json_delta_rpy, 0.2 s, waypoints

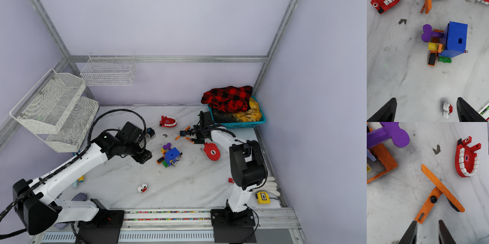R 401 -122 100, 36 49 -80, 90 3 43, 27. L 256 109 193, 34 -28 -90, -67 -74 -2, 75. Camera -105 -70 883, 62 -1 -79, -1 -100 1

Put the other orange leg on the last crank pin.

{"right": {"position": {"x": 3.6, "y": -3.3, "z": -6.5}, "rotation": {"roll": 6.9, "pitch": 3.3, "yaw": -2.8}, "grip": 0.28}, "left": {"position": {"x": 12.7, "y": -32.8, "z": -11.9}, "rotation": {"roll": 0.9, "pitch": -0.2, "yaw": -1.2}, "grip": 0.83}}
